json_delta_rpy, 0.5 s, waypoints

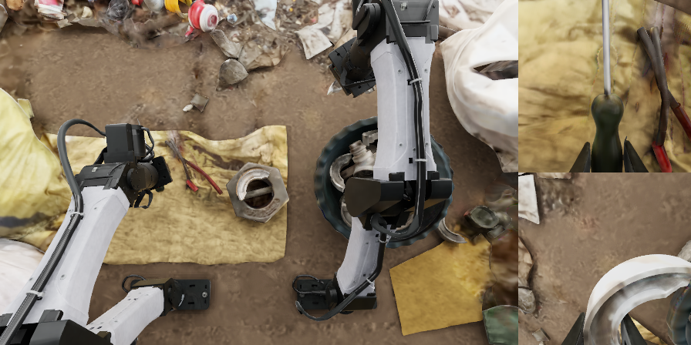R 485 -203 205, 26 -8 -96, -82 -55 -18, 27. L 293 254 76, 27 13 -95, 37 -93 -2, 26. Camera 141 -2 710, 25 -2 -97, 0 -100 2

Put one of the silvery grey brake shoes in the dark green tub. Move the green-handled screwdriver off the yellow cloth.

{"right": {"position": {"x": -120.8, "y": -81.3, "z": 12.1}, "rotation": {"roll": 5.2, "pitch": -4.3, "yaw": -38.9}, "grip": 0.00}, "left": {"position": {"x": 132.4, "y": 58.9, "z": 7.4}, "rotation": {"roll": 0.2, "pitch": -1.7, "yaw": 5.2}, "grip": 0.00}}
